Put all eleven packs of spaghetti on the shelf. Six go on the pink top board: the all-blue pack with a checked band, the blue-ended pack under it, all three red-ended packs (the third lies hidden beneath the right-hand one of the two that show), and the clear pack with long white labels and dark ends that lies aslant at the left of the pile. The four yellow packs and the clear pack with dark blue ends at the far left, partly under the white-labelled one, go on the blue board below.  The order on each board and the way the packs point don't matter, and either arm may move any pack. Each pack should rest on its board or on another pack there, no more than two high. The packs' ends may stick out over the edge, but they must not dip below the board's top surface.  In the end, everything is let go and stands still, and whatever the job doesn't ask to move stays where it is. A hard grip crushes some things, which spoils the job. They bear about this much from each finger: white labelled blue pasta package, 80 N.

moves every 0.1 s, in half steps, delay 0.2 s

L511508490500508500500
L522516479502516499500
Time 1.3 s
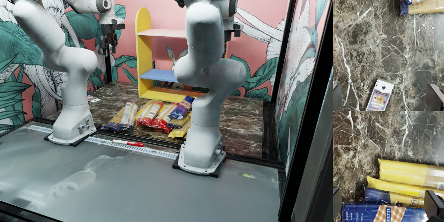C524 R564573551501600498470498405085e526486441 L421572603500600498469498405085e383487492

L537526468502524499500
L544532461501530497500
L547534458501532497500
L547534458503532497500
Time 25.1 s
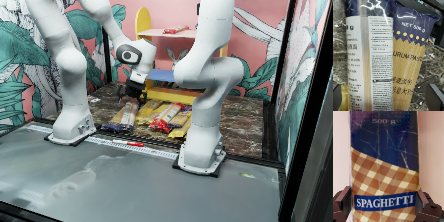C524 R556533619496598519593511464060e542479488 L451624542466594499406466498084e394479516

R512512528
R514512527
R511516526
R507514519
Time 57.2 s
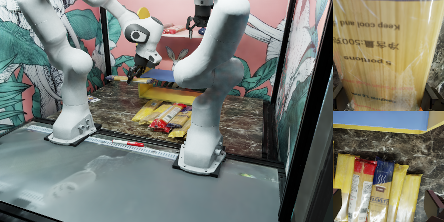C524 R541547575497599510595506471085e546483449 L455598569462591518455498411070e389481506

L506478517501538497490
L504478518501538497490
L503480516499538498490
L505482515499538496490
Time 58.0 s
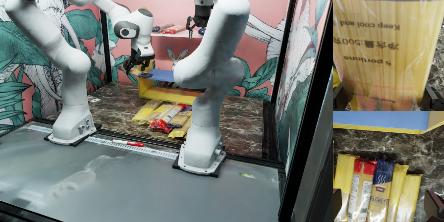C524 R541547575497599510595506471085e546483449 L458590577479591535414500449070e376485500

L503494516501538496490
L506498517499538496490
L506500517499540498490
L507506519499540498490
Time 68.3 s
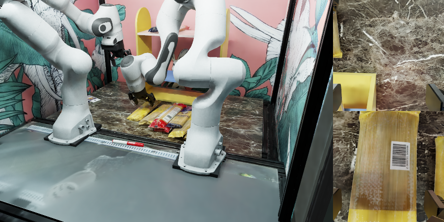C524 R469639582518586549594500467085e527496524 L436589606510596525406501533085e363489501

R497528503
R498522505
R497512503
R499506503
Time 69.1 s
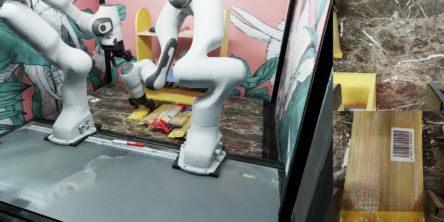C524 R469646582518585549594500466081e526501530 L436589606510596525406501533085e363489501

R501502502500500500487
R503502501499502498489
R503502501499502498460
R502502499500500500460
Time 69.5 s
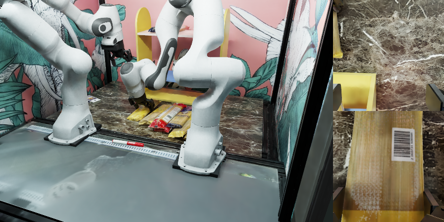C524 R469646582518585549594500466075e525500530 L436589606510596525406501533085e363489501

R500502500500500500460
hold
R500490500
R500478500
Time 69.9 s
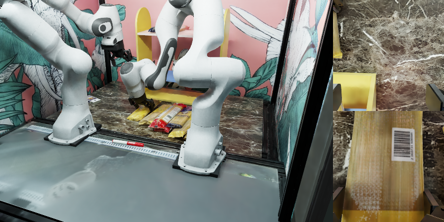C524 R469646582518585549594500465075e525500529 L436589606510596525406501533085e363489501

R500456500
R499436503
R500428500
R500430500
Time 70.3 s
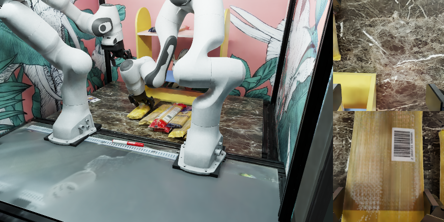C524 R469641582519585549594500465075e526497526 L436589606510596525406501533085e363489501

R499446498
R500456500
R499478498
R500490500
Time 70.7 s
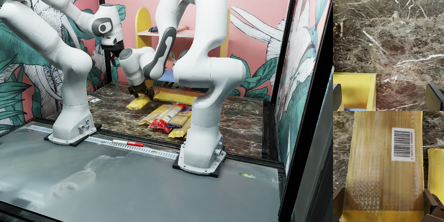C524 R469629582519585549594500465075e527490516 L436589606510596525406501533085e363489501

hold
R499496503
R498494505
R497494503
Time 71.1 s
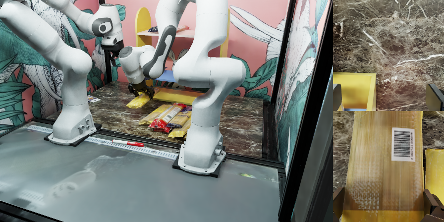C524 R470628582519586548594499465075e527489514 L436589606510596525406501533085e363489501

R498496501
hold
hold
hold
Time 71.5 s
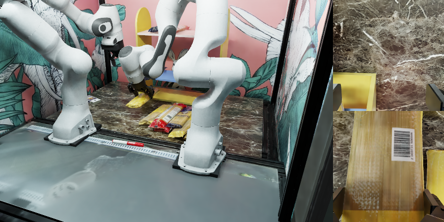C524 R469627582518585549594500465075e527489514 L436589606510596525406501533085e363489501

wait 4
R513500495
R528500490
R548500481497498503490
R558498478
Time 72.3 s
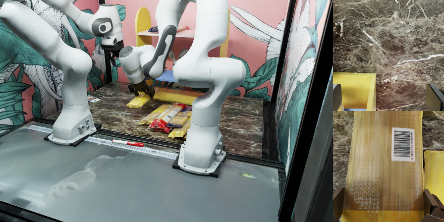C524 R471627582519585549594499465075e527488512 L436589606510596525406501533085e363489501

R561486481495500504490
R556472485
R535440496495498504490
R524418502492498503490
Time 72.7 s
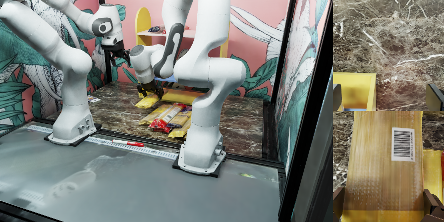C524 R482626578518587547594500465075e529484505 L436589606510596525406501533085e363489501

R510402511493498505490
R506400511494500502490
R505420521
R510438535
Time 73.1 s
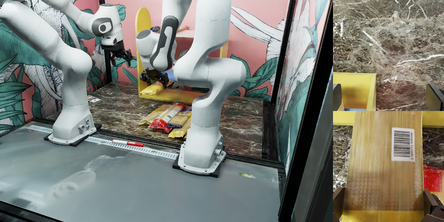C524 R488608579516589544594500466075e525479481 L436589606510596525406501533085e363489501

R519476555503500501490
R524496564506500500490
R521514565508498497490
R519514565508498497490
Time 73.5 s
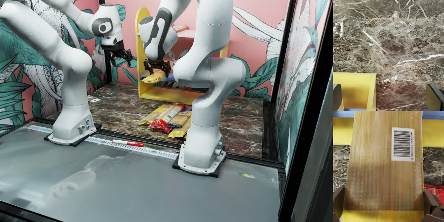C524 R491597587516588544594500465075e526479475 L436589606510596525406501533085e363489501

R518510568510500499490
R519512567508500499490
R519516565508500497490
R519514567506500498490
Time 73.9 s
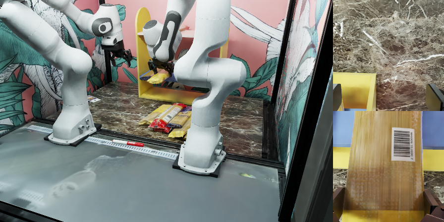C524 R496600600517586549594500466075e529480488 L436589606510596525406501533085e363489501

R519514567506500498490
R521514565506500500490
R521516565506500498490
R521516565506498498490
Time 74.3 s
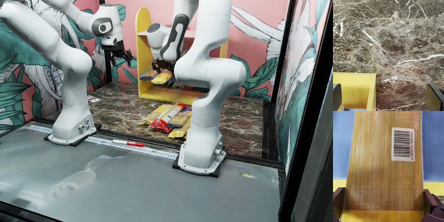C524 R501603612519583552594500466075e534483501 L436589606510596525406501533085e363489501

R520514563506500498490
R517512554
R509510537504500499490
R504506530
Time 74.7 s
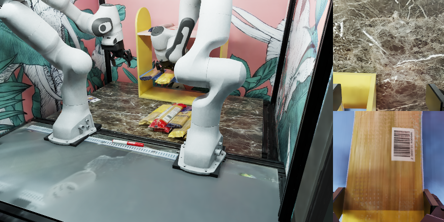C524 R506606625520581555594500466075e538487512 L436589606510596525406501533085e363489501

R507506525
R509506525
R507506519
R503506516
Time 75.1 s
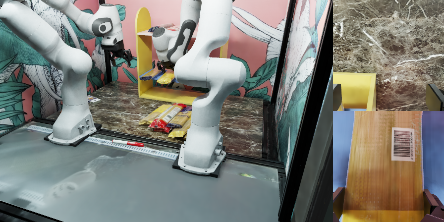C524 R507607630520581556594500465075e540489516 L436589606510596525406501533085e363489501

R503504516
R506504517
R507506519
R503506514
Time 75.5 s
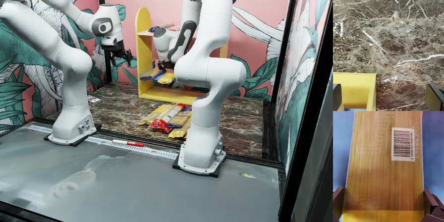C524 R508608633520581556594500465075e540491518 L436589606510596525406501533085e363489501

R501504508500500500514
R499500503502500499510
R501500502502500499510
R501500502500498500505
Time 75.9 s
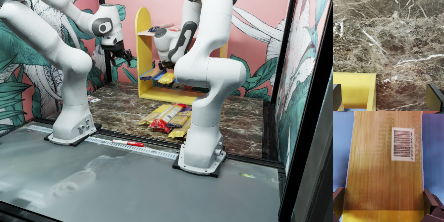C524 R509608635520581556594500465077e541492520 L436589606510596525406501533085e363489501

R502506499
R499506498
hold
hold
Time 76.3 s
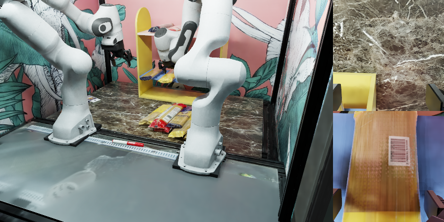C524 R509608635520580556594500466085e541491519 L436589606510596525406501533085e363489501

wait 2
R495498485
R489496470
R482486449
R476480438
R478470438496502501500
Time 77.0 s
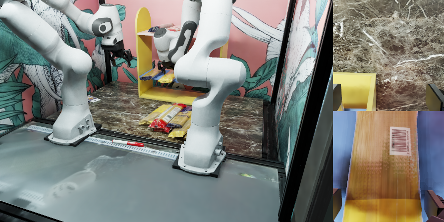C524 R507608631519581556594501467085e540490517 L436589606510596525406501533085e363489501

R480464443491502503500
R481458447489500504500
R482462443489500504500
R480472437489500504500
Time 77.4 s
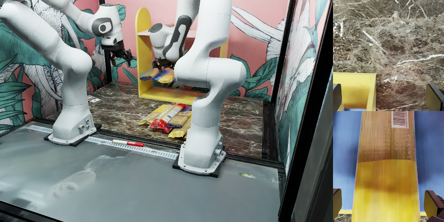C524 R502601619518583553594501466085e535484505 L436589606510596525406501533085e363489501

R480476437488500502500
R479484435491500503500
R477488434491500503500
R477498434492502503500
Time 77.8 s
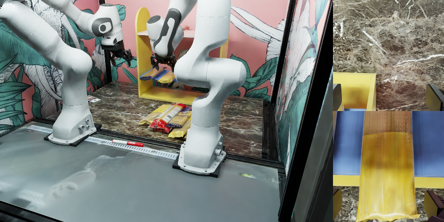C524 R498596607516587546594501466085e530480491 L436589606510596525406501533085e363489501

R477508436494502502500
R481522439499504503500
R481530441501504504500
R483538445503504501500
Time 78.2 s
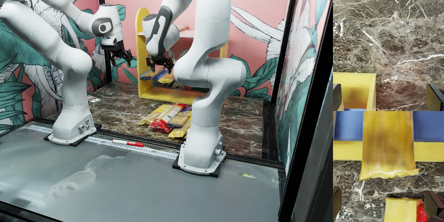C524 R492596594515589542593501464085e526479480 L436589606510596525406501533085e363489501

R484540448504506501500
R485542452506506500500
R486542454507506502500
R485542452507506502500
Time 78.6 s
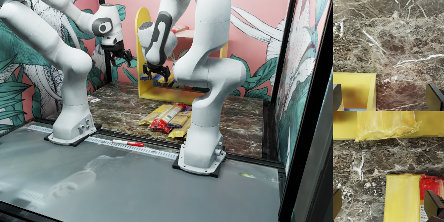C524 R488604582515589543592504461085e524479477 L436589606510596525406501533085e363489501

R483542453506506500500
R487546456504504501500
R487546464504504501500
R493532481
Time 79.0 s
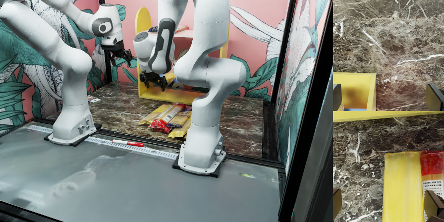C524 R485613572516587546590506457085e521480477 L436589606510596525406501533085e363489501

R495526493
R496526495
R497532491
R499524496502502499500
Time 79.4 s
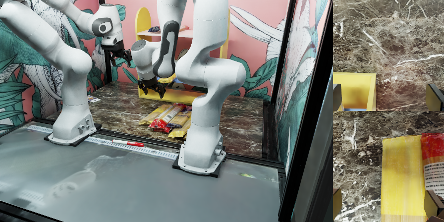C524 R483620568516587547590507456085e521480483 L436589606510596525406501533085e363489501

R497516499
R497514499
R500514500
R499514503
